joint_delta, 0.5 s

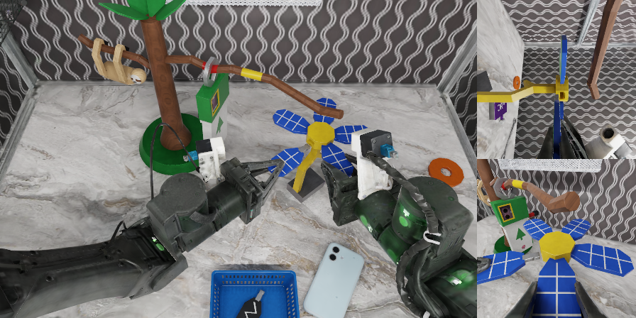R joints 27 56 31 12 6 2, 325 -157 234, 91 35 -24, 36 -93 -1, 36. L joints -47 95 43 52 4 -91, 322 -61 229, 63 -78 -1, 2 0 100, 5. Camera 0 4 714, 57 0 -82, 0 -100 1

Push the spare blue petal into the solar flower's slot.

R499499506490499502464 L500493504497499500495
